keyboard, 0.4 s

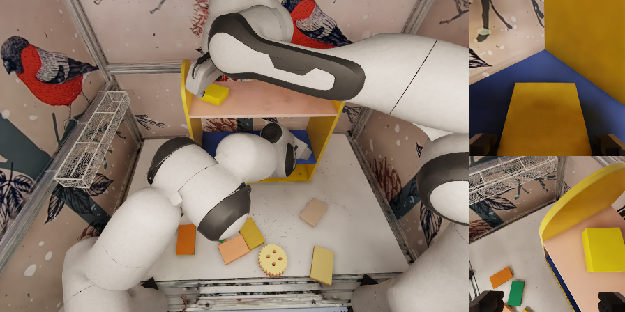R -71 352 552, -30 94 16, 49 0 87, 77. L 223 715 652, 41 76 50, 78 0 -63, 76. Camera 894, -1 77 64, 100 1 0

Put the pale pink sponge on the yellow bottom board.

L> a39 r41 s48 z2
